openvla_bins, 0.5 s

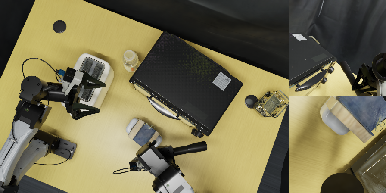R 68 202 992, 5 -13 99, -16 -98 -12, 28. L -139 3 855, 99 12 0, -10 82 -56, 91. Camera 1216, 0 -9 -100

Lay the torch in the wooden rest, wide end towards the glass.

88 128 151 112 140 58 0 128 128 128 128 128 128 255
